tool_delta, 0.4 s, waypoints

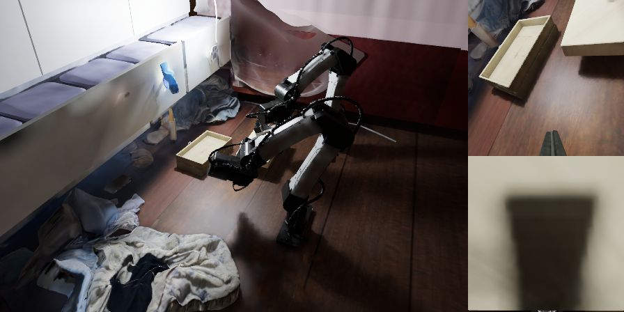R 184 786 1197, 0 100 0, 39 0 92, 19. L -7 729 993, -16 48 86, 91 40 -6, 0. Camera 851, 0 56 83, 100 0 0

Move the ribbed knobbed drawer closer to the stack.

R494502542498499503481 L500501501499500499500
